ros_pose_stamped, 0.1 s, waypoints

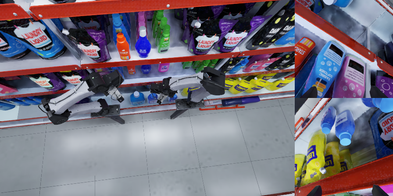R 113 -160 359, 36 -24 -90, 64 76 5, 70. L 119 212 505, 39 -1 -92, -51 83 -23, 72. Camera -215 23 1288, 28 -2 -96, -9 -100 0
right_pose: {position: {x: 0.1130, y: -0.1596, z: 0.3593}, orientation: {x: 0.339, y: 0.915, z: -0.050, w: 0.214}}
right_gripper: {position: 0.0696}
left_pose: {position: {x: 0.1186, y: 0.2118, z: 0.5049}, orientation: {x: -0.287, y: 0.937, z: -0.066, w: 0.188}}
left_gripper: {position: 0.0721}

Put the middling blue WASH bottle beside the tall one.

right_pose: {position: {x: 0.1178, y: -0.1497, z: 0.3293}, orientation: {x: 0.333, y: 0.909, z: -0.052, w: 0.244}}
right_gripper: {position: 0.0752}
left_pose: {position: {x: 0.1005, y: 0.1914, z: 0.4892}, orientation: {x: -0.272, y: 0.954, z: -0.060, w: 0.113}}
left_gripper: {position: 0.0732}
